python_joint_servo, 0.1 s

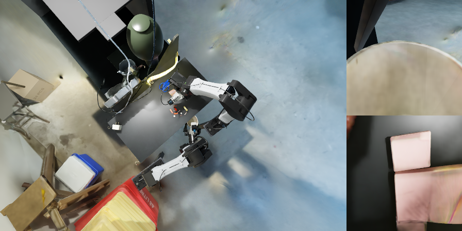R joints 19 95 48 -35 3 -75, 276 -176 15, 15 -1 -99, 99 7 15, 20. L joints -97 160 50 79 -61 -26, 103 -130 -113, 82 -52 -25, -54 -84 -2, 69. Camera 106 13 964, 9 -6 -99, -59 -81 0
right.servo_j([0.323, 1.655, 0.842, -0.618, 0.057, -1.316])
right.gripper.move(0.020)
left.servo_j([-1.687, 2.791, 0.875, 1.385, -1.056, -0.457])
left.gripper.move(0.069)

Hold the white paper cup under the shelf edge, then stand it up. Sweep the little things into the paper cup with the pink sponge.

right.servo_j([0.338, 1.639, 0.815, -0.610, 0.063, -1.300])
right.gripper.move(0.008)
left.servo_j([-1.686, 2.791, 0.877, 1.386, -1.057, -0.455])
left.gripper.move(0.067)
